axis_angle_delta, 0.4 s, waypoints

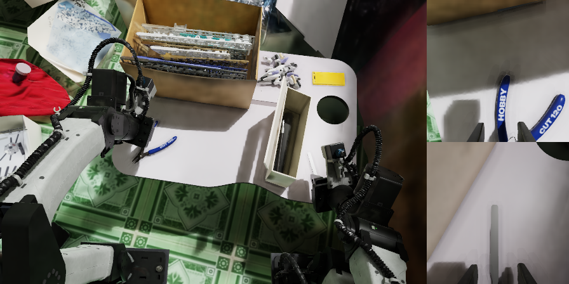R 213 -234 29, 62 12 -78, 22 -98 2, 35. L 316 193 51, 33 -12 -94, -32 -95 1, 29. Camera 56 -2 729, 32 3 -95, 3 -100 -2

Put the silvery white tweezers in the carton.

right position: -0.6 0.1 -1.7; rotation: 0.18 0.96 -0.22 2.2; gripper: 3.6
left position: 0.0 0.0 0.0; gripper: 2.9
